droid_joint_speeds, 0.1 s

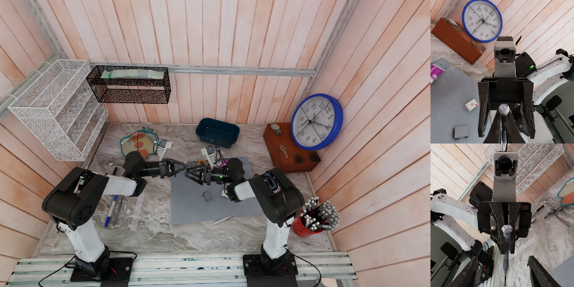R joints 27 107 39 74 -60 51, 298 6 190, 7 100 5, 70 -1 -72, 58. L joints -20 106 42 72 66 -54, 318 21 205, 6 -100 5, -69 -1 73, 6. Camera -105 -59 853, 64 -5 -77, -3 -100 4

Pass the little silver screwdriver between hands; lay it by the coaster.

[-0.11, -0.05, -0.08, 0.04, -0.12, 0.02, 0.37, 0.25, -0.04, -0.12, 0.18, 0.24, -0.09, 1.00]
